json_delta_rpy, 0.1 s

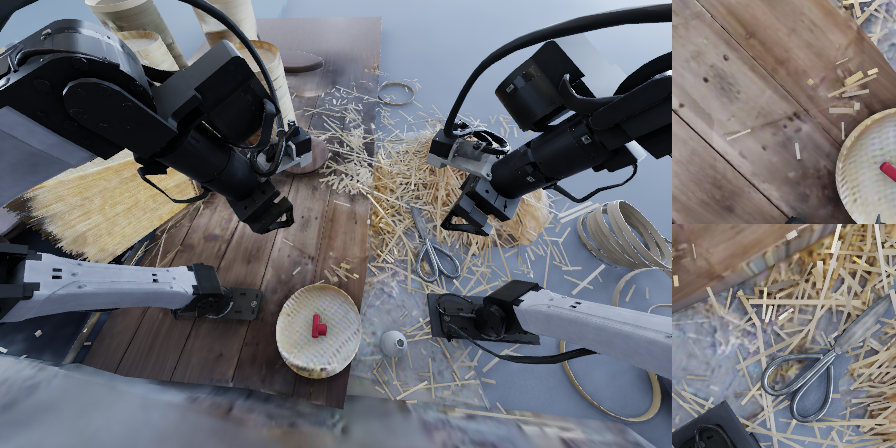R 159 -186 235, 18 27 -95, 85 -53 1, 92. L 133 136 247, 21 -23 -95, -74 -67 0, 79. Camera -75 3 564, 49 6 -87, 7 -100 -3

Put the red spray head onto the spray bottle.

{"right": {"position": {"x": -7.7, "y": 3.8, "z": -5.1}, "rotation": {"roll": -0.2, "pitch": -0.1, "yaw": 2.5}}, "left": {"position": {"x": -9.1, "y": -5.5, "z": -4.7}, "rotation": {"roll": 0.3, "pitch": 0.0, "yaw": -2.0}, "grip": 0.85}}
